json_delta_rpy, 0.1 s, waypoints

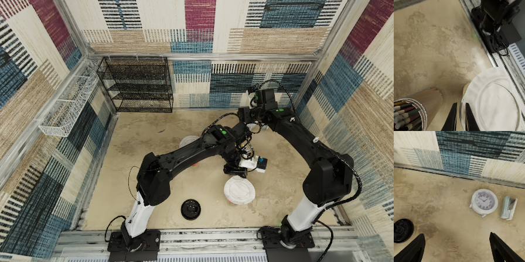R 483 -187 247, 74 14 -66, 19 -98 0, 82. L 196 -132 192, -25 -51 -82, -91 41 2, 12. Camera -121 59 872, 62 -1 -78, -2 -100 0

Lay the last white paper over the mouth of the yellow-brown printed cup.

{"right": {"position": {"x": 0.1, "y": 0.4, "z": 0.5}, "rotation": {"roll": 0.1, "pitch": 0.0, "yaw": 0.1}, "grip": 0.87}, "left": {"position": {"x": -0.9, "y": 3.2, "z": 8.4}, "rotation": {"roll": -0.4, "pitch": -0.1, "yaw": 3.2}, "grip": 0.22}}
